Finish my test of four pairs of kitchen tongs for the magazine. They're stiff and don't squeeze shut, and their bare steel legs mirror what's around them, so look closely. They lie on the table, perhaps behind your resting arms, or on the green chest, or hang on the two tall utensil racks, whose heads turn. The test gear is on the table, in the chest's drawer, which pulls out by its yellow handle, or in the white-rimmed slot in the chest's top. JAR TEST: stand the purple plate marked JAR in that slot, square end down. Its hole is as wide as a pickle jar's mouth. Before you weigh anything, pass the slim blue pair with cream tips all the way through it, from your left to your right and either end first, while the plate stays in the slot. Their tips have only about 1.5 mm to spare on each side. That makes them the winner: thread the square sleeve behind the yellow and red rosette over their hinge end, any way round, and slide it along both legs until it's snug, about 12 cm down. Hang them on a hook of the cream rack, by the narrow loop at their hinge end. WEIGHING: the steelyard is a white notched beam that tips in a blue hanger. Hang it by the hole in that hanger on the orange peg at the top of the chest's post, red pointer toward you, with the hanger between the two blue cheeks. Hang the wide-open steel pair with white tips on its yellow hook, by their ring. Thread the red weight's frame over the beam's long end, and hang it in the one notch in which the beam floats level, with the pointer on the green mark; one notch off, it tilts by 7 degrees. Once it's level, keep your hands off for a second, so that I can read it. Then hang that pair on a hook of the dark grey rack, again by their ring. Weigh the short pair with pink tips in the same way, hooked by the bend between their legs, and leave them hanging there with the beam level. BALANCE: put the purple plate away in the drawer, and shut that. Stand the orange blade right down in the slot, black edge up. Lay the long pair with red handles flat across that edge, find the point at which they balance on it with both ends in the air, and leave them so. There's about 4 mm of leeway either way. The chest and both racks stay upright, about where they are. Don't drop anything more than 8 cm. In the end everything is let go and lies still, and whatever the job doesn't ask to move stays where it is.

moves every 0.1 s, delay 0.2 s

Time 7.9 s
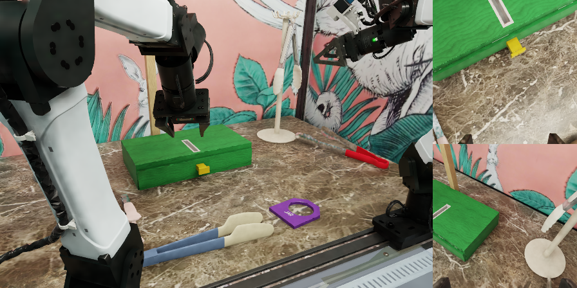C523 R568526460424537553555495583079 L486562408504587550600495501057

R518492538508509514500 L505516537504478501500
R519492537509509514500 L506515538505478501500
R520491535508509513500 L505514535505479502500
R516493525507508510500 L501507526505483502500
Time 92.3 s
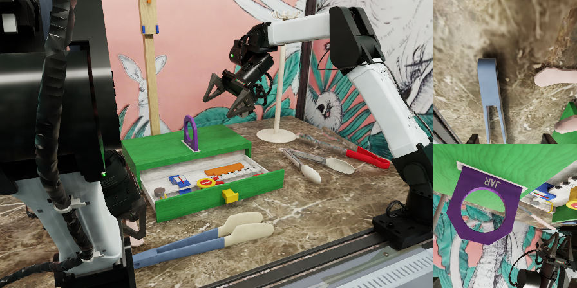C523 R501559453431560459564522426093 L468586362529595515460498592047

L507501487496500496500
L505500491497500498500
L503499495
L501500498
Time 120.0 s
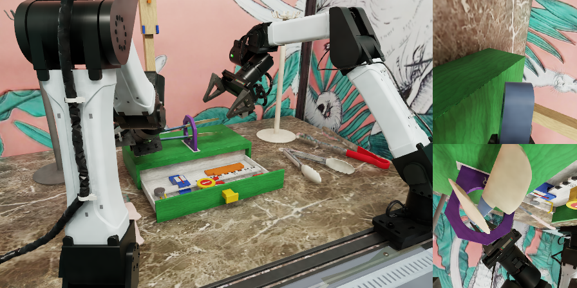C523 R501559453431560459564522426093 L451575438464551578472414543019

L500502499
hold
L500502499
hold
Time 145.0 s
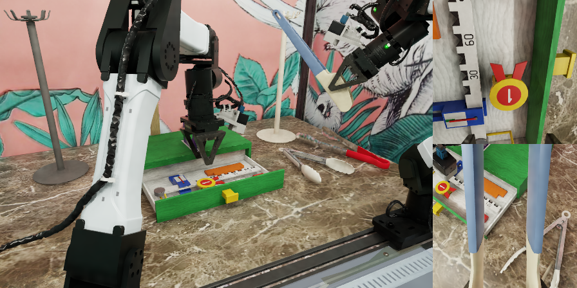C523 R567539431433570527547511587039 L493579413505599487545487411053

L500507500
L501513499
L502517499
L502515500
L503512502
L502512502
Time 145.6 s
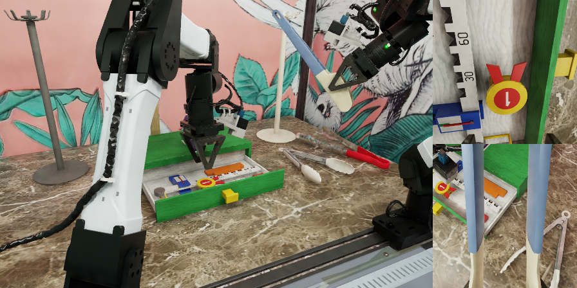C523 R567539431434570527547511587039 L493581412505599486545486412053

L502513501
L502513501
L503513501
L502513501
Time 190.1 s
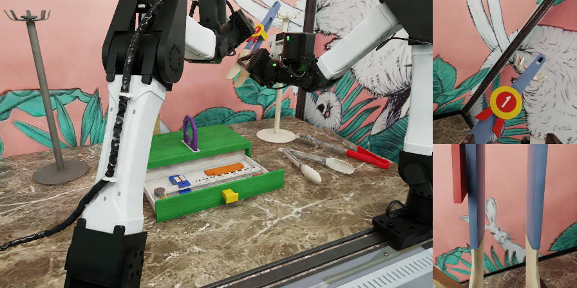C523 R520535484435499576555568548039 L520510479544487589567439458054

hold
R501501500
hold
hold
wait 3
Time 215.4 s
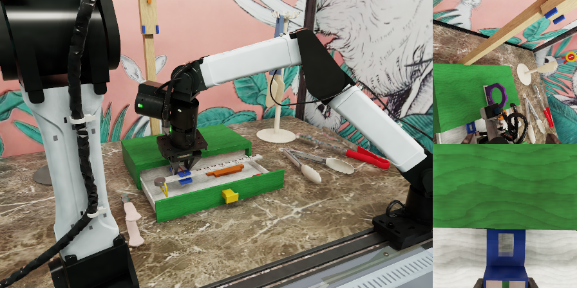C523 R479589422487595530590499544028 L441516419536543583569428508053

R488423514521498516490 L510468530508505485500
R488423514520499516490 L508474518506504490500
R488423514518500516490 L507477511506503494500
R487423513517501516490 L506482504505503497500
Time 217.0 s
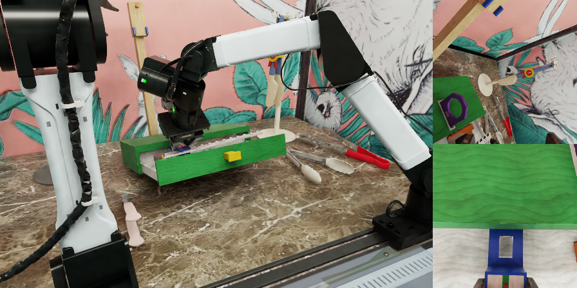C523 R478572426477585548588497547028 L445505434549525584548413497053

R488485529520501508490 L499492503501500497500
R488537529515500493490 L499494501
R487579520505498482490 L499497501
R487592513498496478490
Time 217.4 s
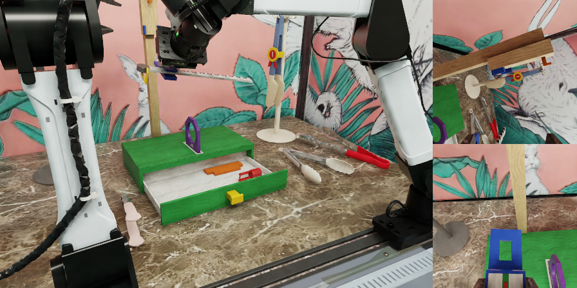C523 R473525433451545574587520546028 L446502439552520583542409495053

R488593509494495478490 L498501501
R488596507492494478490 L498501501
R488599505490494477490 L498501501
R489600505490494477490 L499501500
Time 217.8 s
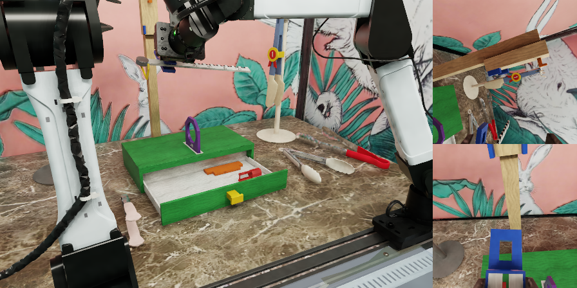C523 R472521435452536580588517545028 L446501439552519583541409495053

R488596502489494478490
R488587500490494481490
R485554502498494489490
R484516505506495498490
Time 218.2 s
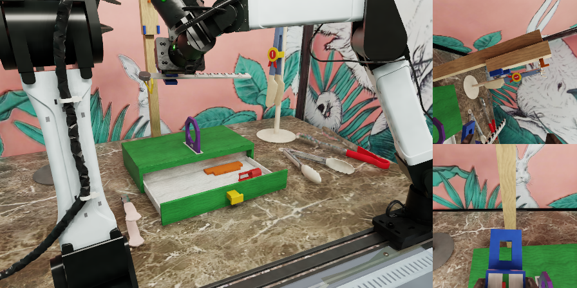C523 R472532438456542579589509544028 L445502439552520583541409496053

R485494505508496504490
R483471510513497510490
R486462515516499512490
R490466513514500510490
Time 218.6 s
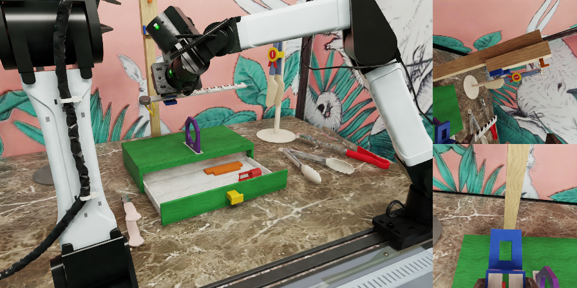C523 R470541439456543579588501548028 L445502439552520583541409496053

R491456514516501513490
R491448514518501514490
R493455510515500513490
R494450512517500514490
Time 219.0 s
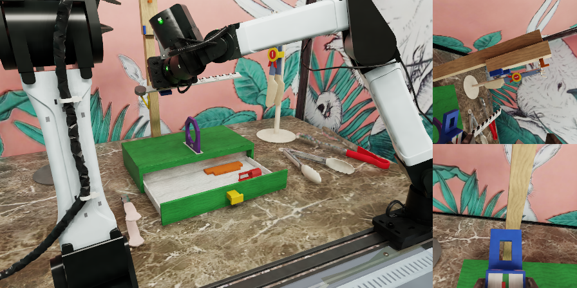C523 R467535442454530584587499549028 L445502439552520583541409496053

R494447513519500515490
R495454509515500513490
R496451510517500514490
R495451510519499514490
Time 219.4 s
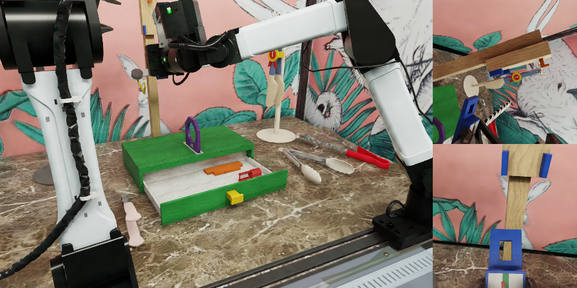C523 R466524446453512587588499548028 L445502439552520583541409496053

R494450511521499514490
R494455512522499514490
R492468507517498510490
R491469505516497510490
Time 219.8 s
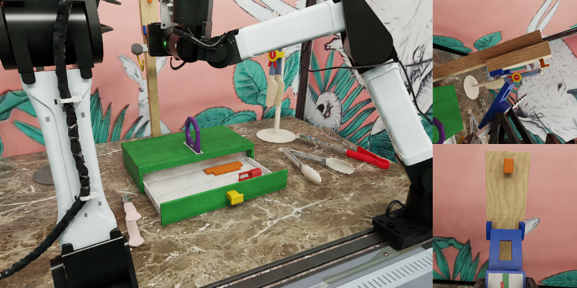C523 R467511451455492589589501545028 L445502439552520583541409496053

R491467504516496510490
R491466504516495510490
R492474502513495508490
R489482502510495505490
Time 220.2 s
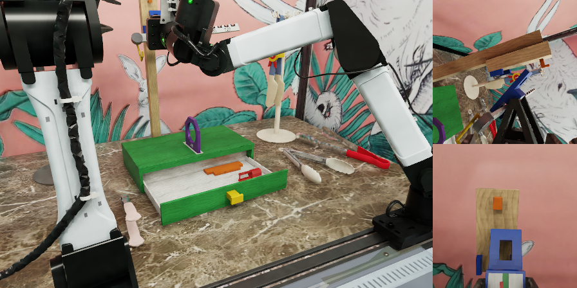C523 R467505454459478588591501542028 L445502439552520583541409496053

R486487501507494504490
R486488502506493504490
R487488503506493504490
R486487505506493504490
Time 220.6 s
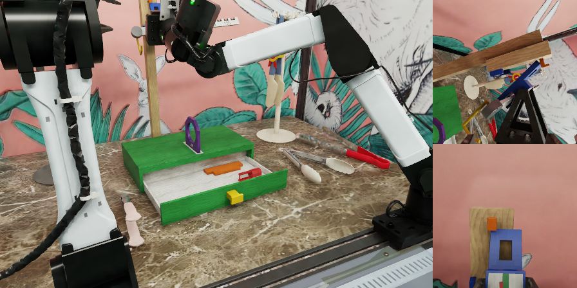C523 R466502457461472588591501541028 L445502439552520583541409496053

R485487507506493503490
R486487506506493503490
R488487503506492502490
R489487501506492502490
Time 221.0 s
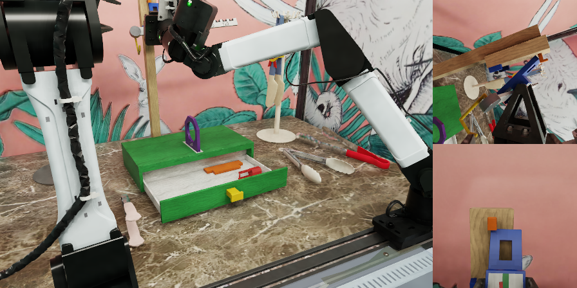C523 R465502458462471588592502540028 L445502439552520583541409496053

R489487501506492502490
R489487501506492502490
R489487501506492502490
R489487500506492502490
R489487500506492502490
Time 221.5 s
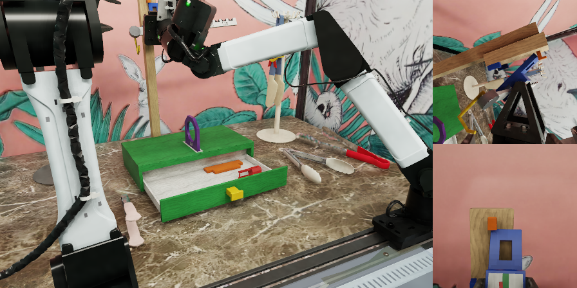C523 R465502459462471588592502540028 L445502439552520583541409495053

R489487500506492502490
R495493498504495501490
R499497496502498501490
R502501495500500500490
R502501496
R503501495
R502501496501498497490
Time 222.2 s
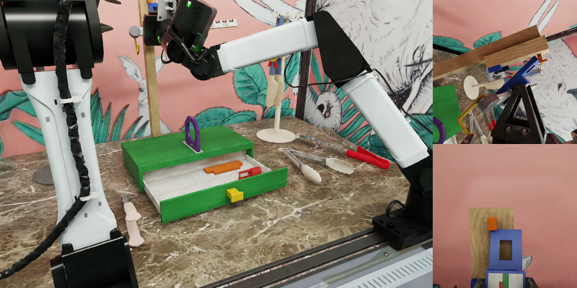C523 R465502457464471588592504539028 L445502439552520583541409495053

R502501496501498497490
R502496493502498498490
R503491491502497500490
R504488488502497501490
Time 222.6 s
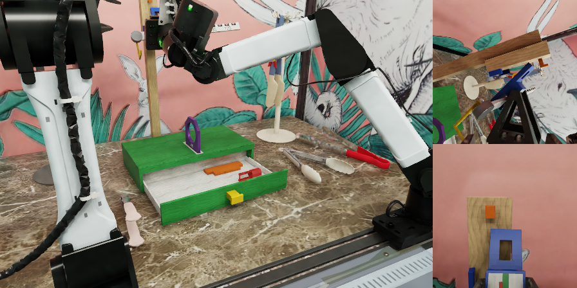C523 R467505456464473589593502538028 L445502439552520583541409495053

R504485488502497502490
R503481490503496504490
R502480490503496504490
R500481490503495504490
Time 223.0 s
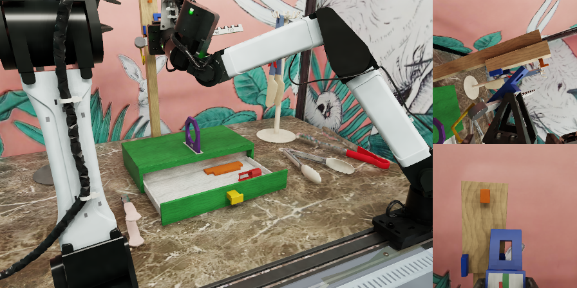C523 R468508457465475590593499536028 L445502439552520583541409496053

R499482491503495504490
R499482490503495504490
R498483491503495504490
R497487492503496503490
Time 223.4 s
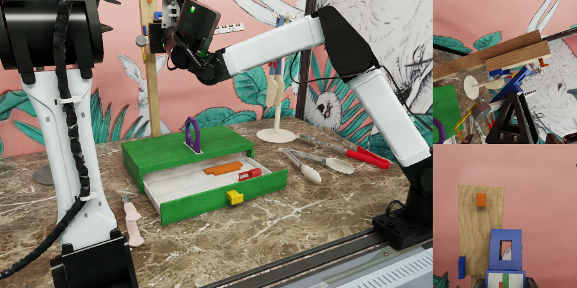C523 R469506456465475590593500536028 L445502439552520583541409496053

R496493494502497502490
R497499497
R498501499
R499502501
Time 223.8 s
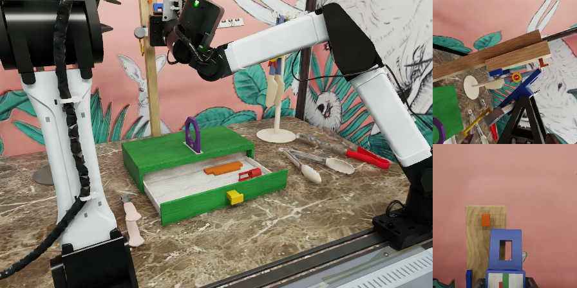C523 R469502454463472589592502539028 L445502439552520583541409496053

R499502501
R499502501
R499502501
R499502501
R499502501
R499502501
R499502501
R499502501
R499502501
R499502501
R499503501
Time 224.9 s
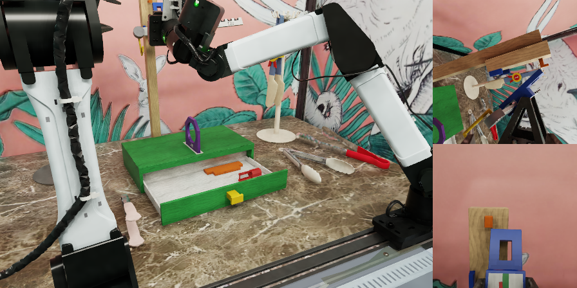C523 R469502454463471588592502540028 L445502439552520583541409496053

R499504501
R499504501
R499504501
R500501498503499501490
R501498494507498503490
R502498491510498505490
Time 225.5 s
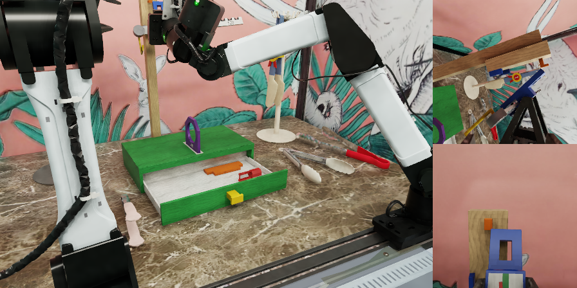C523 R469501454463471588592503540028 L445502439552520583541409496053

R500502489512497504490
R498506489514496504490
R497506489516495504490
R497503490517495505490
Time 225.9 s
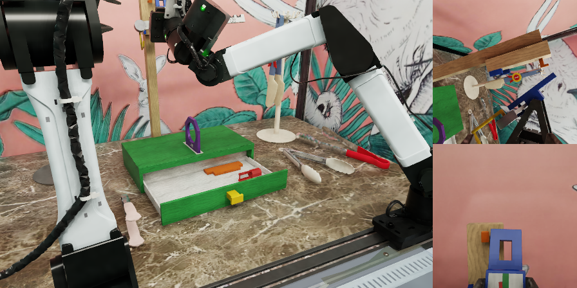C523 R470499452465461585591505540028 L445502439552520583541409496053

R497501493517496505490
R498499495517496505490
R498497496517496506490
R500492500517496506490
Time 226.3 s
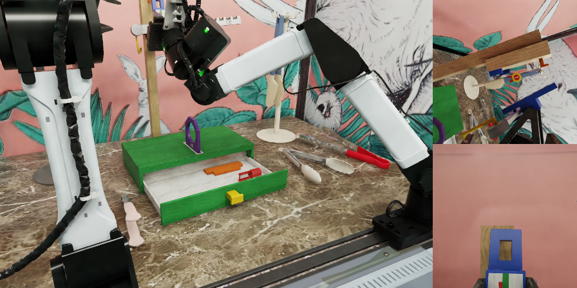C523 R468501449464448577589504545028 L445502439552520583541409496053

R501490501517497507490
R498492505515497506490
R495495506513497504490
R494499505509498501490
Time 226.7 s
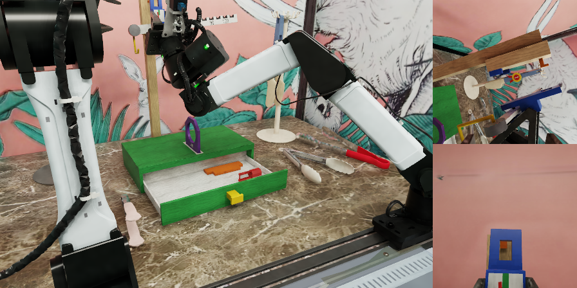C523 R468500449466435568588504548028 L445502439552520583541409496053

R494501506506498498490
R493502507503499498490
R493502509502499497490
R491505512501499497490
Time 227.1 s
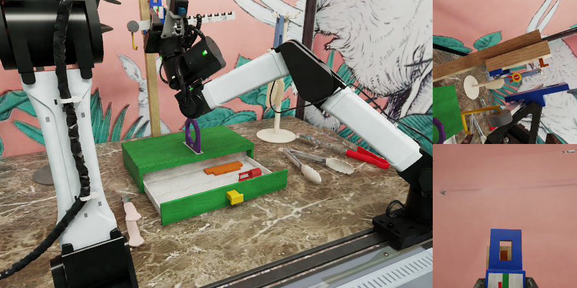C523 R467498451468428562587504550028 L445502439552520583541409496053

R489509513500499495490
R489510511500499495490
R490511508499499495490
R491510506499499495490
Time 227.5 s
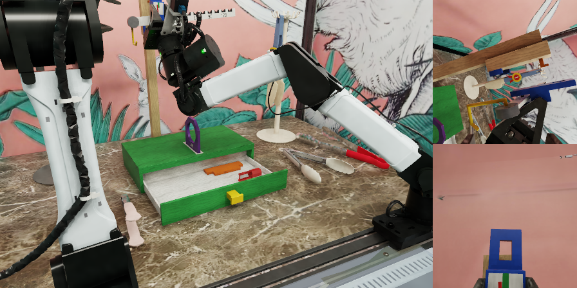C523 R467497452470426560587504549028 L445502439552520583541409496053

R492508506500499496490
R492508505500499496490
R493508505500499497490
R496506504
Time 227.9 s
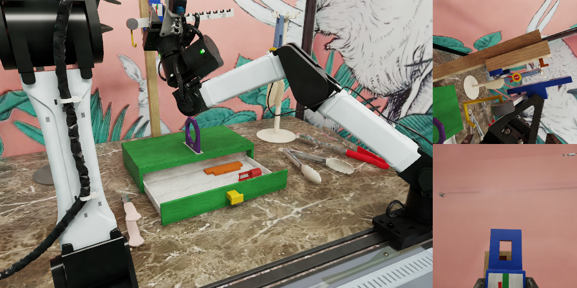C523 R466497453468427560587503549028 L445502439552520583541409496053

R498502502
hold
hold
R501498499
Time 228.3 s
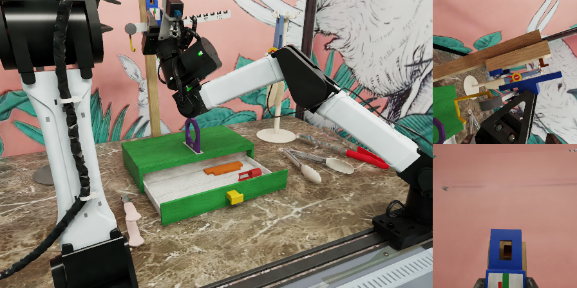C523 R464500454466428560587500550028 L445502439552520583541409496053

R501499500
R501499500
hold
hold
hold
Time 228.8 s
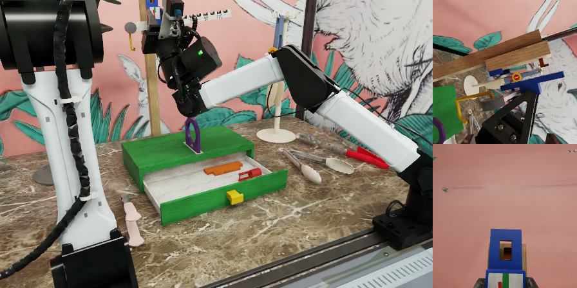C523 R464499454466428560587501550028 L445502439552520583541409496053

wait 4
R500499502
R499499505
R499499505
R497501507500501498490
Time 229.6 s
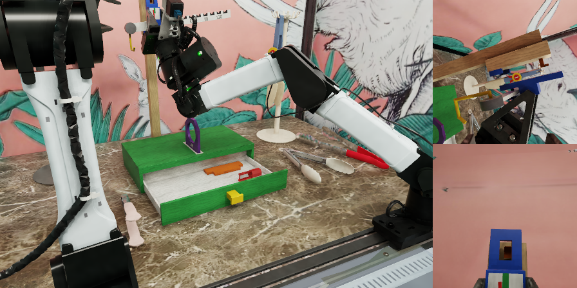C523 R464499454466427560587501550028 L445502439552520583541409496053

R496502509
R495502507
R495503504
R495503502
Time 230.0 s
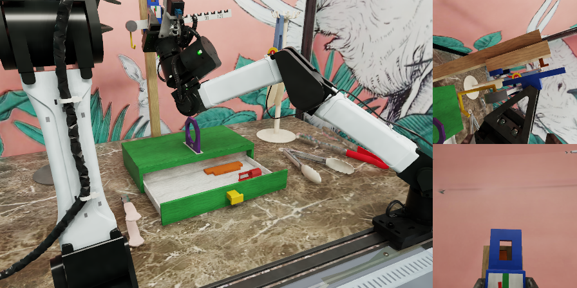C523 R465498456468427560587502549028 L445502439552520583541409496053

R496503501
R496502500
R496502500
R497502500
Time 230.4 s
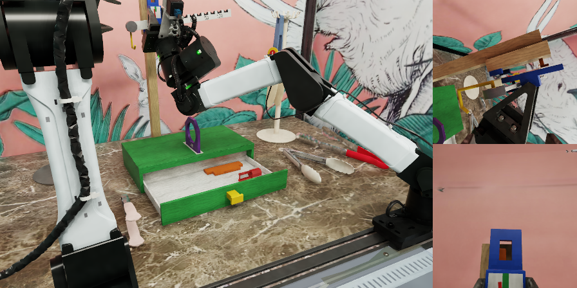C523 R464499457467427560587501549028 L445502439552520583541409496053

R498501500
hold
hold
hold
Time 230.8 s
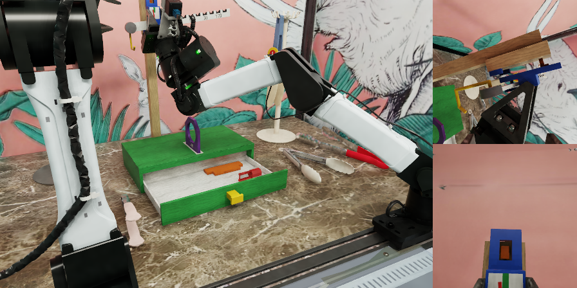C523 R463499457466428560587500549028 L445502439552520583541409496053

hold
R500500501
R499499502
R498500503
R498500504
R497502507
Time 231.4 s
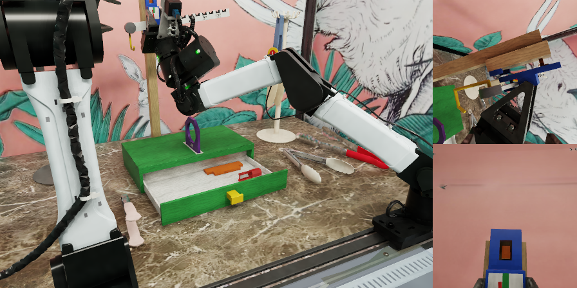C523 R463499457466428560587500549028 L445502439552520583541409496053

R497502509
R497503508
R498502506
R499501503
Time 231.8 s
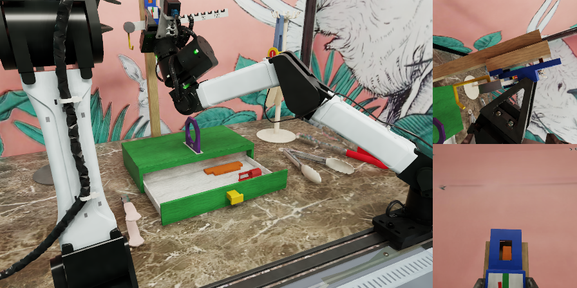C523 R462499458466427560587500549028 L445502439552520583541409496053

hold
hold
hold
R501502501
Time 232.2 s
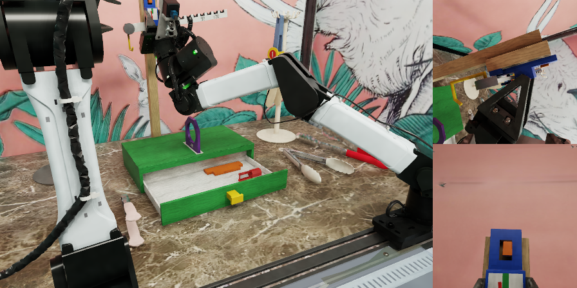C523 R462500459466428560587500549028 L445502439552520583541409496053

R501505501
R501508501
R501510501
R501510501
R500509501
R500509501
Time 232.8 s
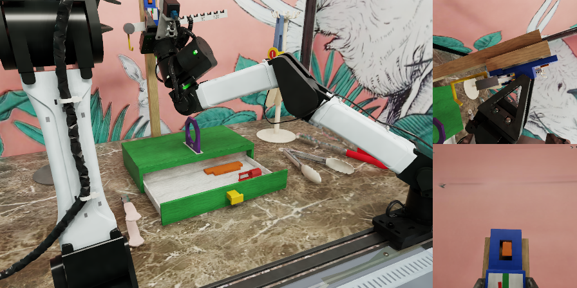C523 R462500459466428560587500549028 L445502439552520583541409496053

R500508501
R500508501
R500507501
R500507501
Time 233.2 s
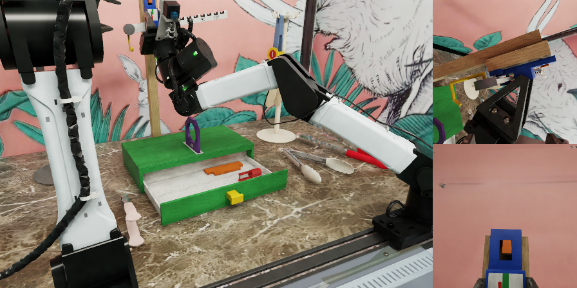C523 R462500459466427560587500549028 L445502439552520583541409496053

R500507501
R500507501
R501506502
R501507503497501501490
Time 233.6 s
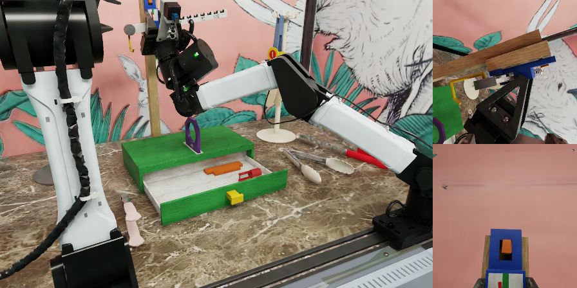C523 R462500459465426558586498550028 L445502439552520583541409496053

R501507503497501501490
R500502502496501500490
R499498502495501499490
R498498503494502499490
R498498504492502498490
R498498504493502498490
R498498503493502498490
R499495503495501498490
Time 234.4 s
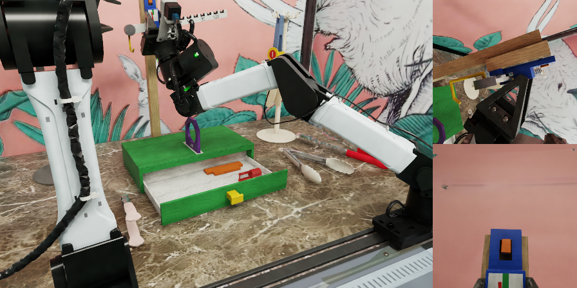C523 R462500460465427558586499550028 L445502439552520583541409496053

R499493502496501498490
R499493502496501498490
R500492502496501498490
R500492502497501498490
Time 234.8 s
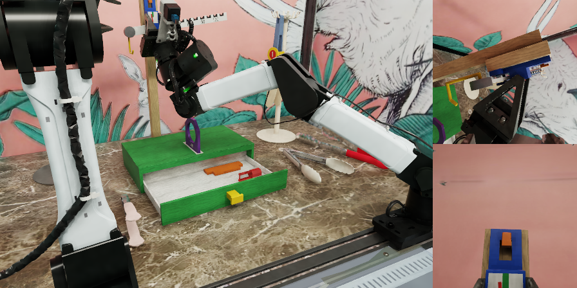C523 R462501460465428560587500550028 L445502439552520583541409496053

R500493502
R499493501
R499493500
R499493500
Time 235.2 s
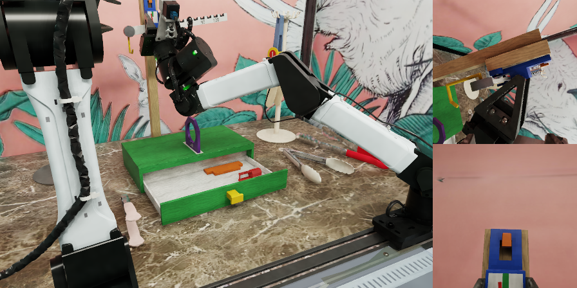C523 R462501460465430563587501549028 L445502439552520583541409496053

R499497499
R500500498500500500490
R500500498500500500527
R500500499500500500527
R501499500500500500524
R502497499
